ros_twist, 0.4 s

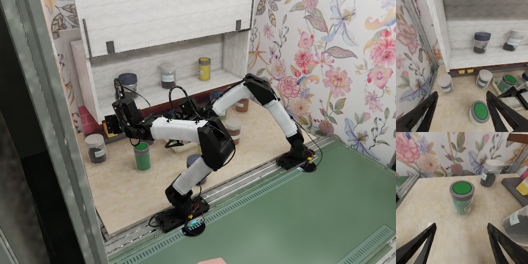R 325 205 107, 10 90 -42, 99 -11 0, 85. L 329 376 278, 96 -13 -26, -14 -99 0, 84. Camera -668 694 866, 69 -47 -54, -56 -83 0

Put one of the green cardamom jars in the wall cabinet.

right_twist: {linear: {x: 0.014, y: 0.125, z: -0.051}, angular: {x: 0.02, y: -0.02, z: 0.01}}
right_gripper: {position: 0.085}
left_twist: {linear: {x: 0.000, y: -0.001, z: 0.000}, angular: {x: 0.00, y: 0.00, z: 0.00}}
left_gripper: {position: 0.085}
